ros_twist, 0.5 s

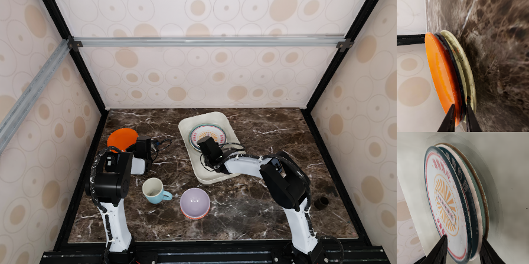R 453 0 53, 76 7 -65, -64 -8 -76, 38. L 463 368 36, 66 54 -51, -40 -33 -86, 13. Camera -116 67 894, 62 -2 -78, -2 -100 1

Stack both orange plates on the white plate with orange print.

right_twist: {linear: {x: 0.000, y: -0.003, z: 0.004}, angular: {x: -0.06, y: 0.46, z: 0.08}}
right_gripper: {position: 0.038}
left_twist: {linear: {x: 0.000, y: 0.000, z: -0.001}, angular: {x: 0.00, y: -0.02, z: 0.00}}
left_gripper: {position: 0.000}
